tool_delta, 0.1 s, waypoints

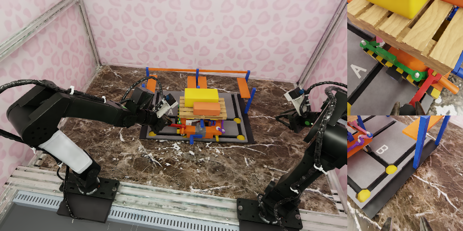R 417 607 552, -50 58 64, 79 0 61, 30. L -18 652 566, 66 64 40, 50 2 -86, 17. Camera 746, 0 74 67, 100 0 0

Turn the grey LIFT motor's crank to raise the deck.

R501499500501499501501 L507513510499499497495
